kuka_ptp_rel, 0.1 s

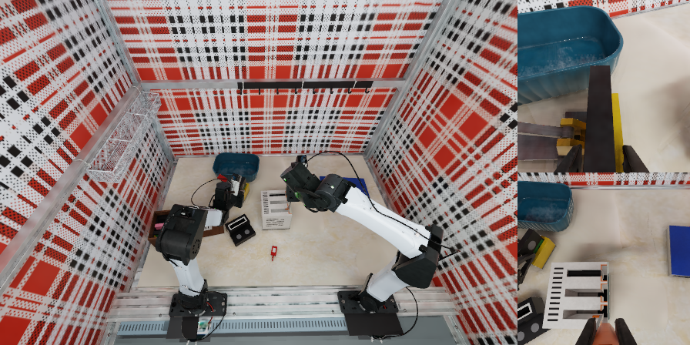R joints 52 92 98 -61 32 39, 312 -52 287, 71 7 -70, 7 -100 -3, 14. L joints -13 103 44 30 7 4, 448 172 80, 82 -31 -48, -36 -93 -1, 31. Camera -138 87 896, 65 -1 -76, -1 -100 0

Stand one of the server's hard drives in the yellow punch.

R: GRIP(0.0)
L: PTP_REL {A1 0.00, A2 -1.26, A3 -0.23, A4 -1.67, A5 -0.24, A6 -0.03}
L: GRIP(30.7)
